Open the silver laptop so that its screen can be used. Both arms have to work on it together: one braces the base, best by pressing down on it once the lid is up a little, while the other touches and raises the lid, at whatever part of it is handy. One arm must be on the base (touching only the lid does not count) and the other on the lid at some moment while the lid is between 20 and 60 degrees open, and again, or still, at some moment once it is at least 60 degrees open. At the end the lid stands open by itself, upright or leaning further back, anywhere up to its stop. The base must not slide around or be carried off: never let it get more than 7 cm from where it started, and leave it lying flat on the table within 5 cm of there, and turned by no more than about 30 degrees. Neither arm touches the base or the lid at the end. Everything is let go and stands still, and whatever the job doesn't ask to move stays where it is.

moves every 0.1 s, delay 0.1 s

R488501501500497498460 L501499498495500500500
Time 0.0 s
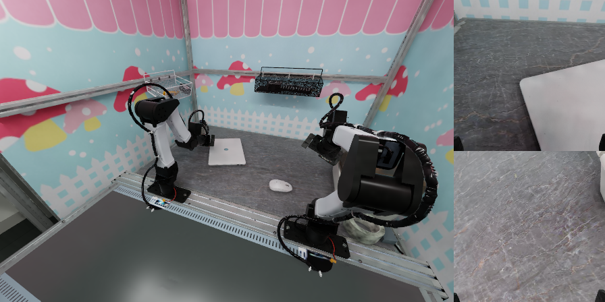C533 R601601398518571568576534444099 L467617474524537590597498475100

R476501501501493496460 L502498497491500499500
R463502502501490494460 L503495496486499498500
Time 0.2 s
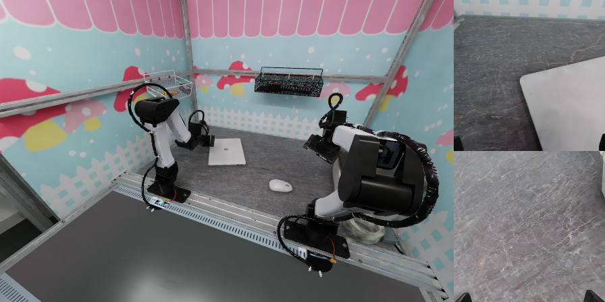C533 R597601399516571568578533447061 L467619473523542588597499475100

R460501501502490492460 L506489497485499496500
R466499502503492492460 L506491496484499496500
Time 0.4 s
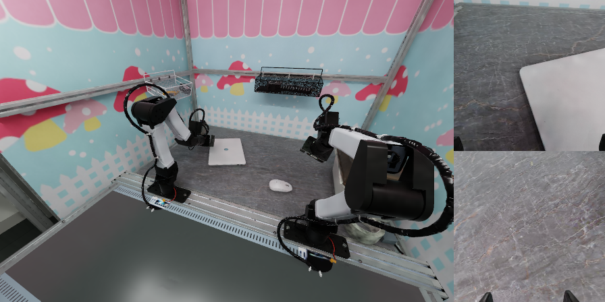C533 R587602398511571570585530456025 L467616473523547585597495476100

R468500503503493491467 L505498493481499497500
R468499504504494491483 L505503490479499497500
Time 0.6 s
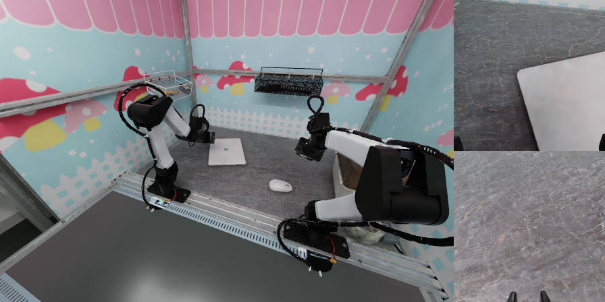C533 R583603398510570570588527461003 L468616473523552582597493477100

R469499505504494491500 L505502490480499497500
R469499505505494492500 L506501490480499497500
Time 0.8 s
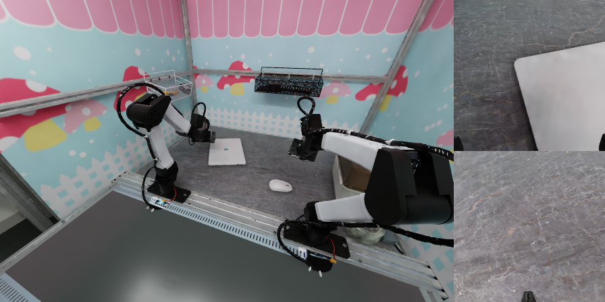C533 R576604399507570571592524468000 L468617472523561576597490478100

R470499506505495491500 L506501490480498496500
R471500506504495492500 L506500491481498496500
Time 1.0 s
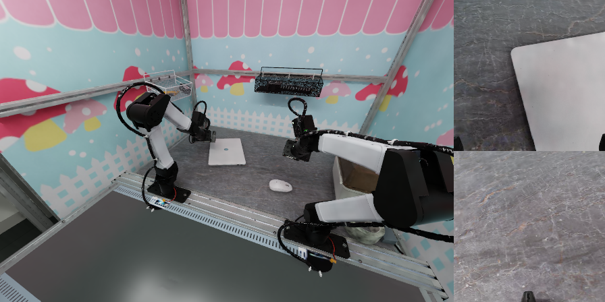C533 R568604399505568573595519475000 L470616472524568570597486480100

R469502507504495492500 L506504491480498497500
R468503508504494492500 L505509490479499497500
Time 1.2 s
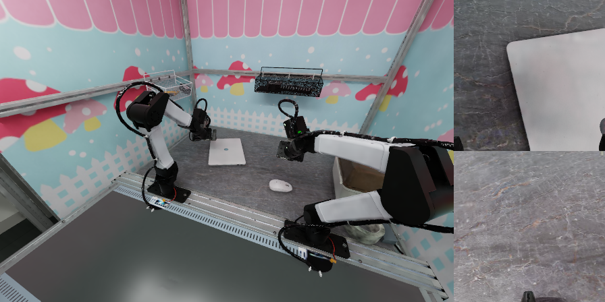C533 R563605399504568573597515481000 L471617471525573564597483482100

R469502508505494492500 L505510490479499498500
R468502509505494492500 L504509490479498497500
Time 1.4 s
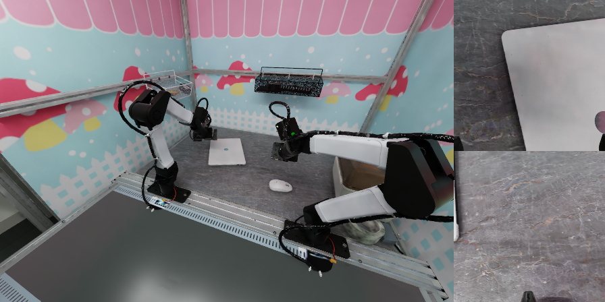C533 R558606400502568573598512486000 L471618470525578558597482483100

R466501510505494492500 L503507492479498497500
R467500510505494493500 L503506493481498497500
